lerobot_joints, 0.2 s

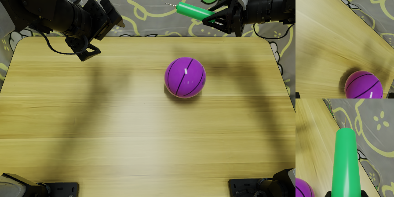R joints 4 105 84 -29 -48 -46, 449 -152 202, 37 78 -51, 91 -40 5, 30. L joints -22 94 83 -46 13 -58, 379 119 200, 41 -40 -82, 40 -73 56, 93. Camera 56 33 551, 39 -3 -92, -2 -100 3
{"right_j1.pos": 3.9, "right_j2.pos": 105.0, "right_j3.pos": 83.8, "right_j4.pos": -29.3, "right_j5.pos": -48.4, "right_j6.pos": -45.7, "right_grip.pos": 32, "left_j1.pos": -21.8, "left_j2.pos": 94.1, "left_j3.pos": 83.3, "left_j4.pos": -46.0, "left_j5.pos": 12.7, "left_j6.pos": -57.8, "left_grip.pos": 99}

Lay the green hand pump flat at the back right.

{"right_j1.pos": -3.9, "right_j2.pos": 116.1, "right_j3.pos": 96.5, "right_j4.pos": -56.2, "right_j5.pos": -58.5, "right_j6.pos": -72.7, "right_grip.pos": 18, "left_j1.pos": -21.7, "left_j2.pos": 89.6, "left_j3.pos": 73.7, "left_j4.pos": -31.6, "left_j5.pos": 17.7, "left_j6.pos": -42.7, "left_grip.pos": 100}
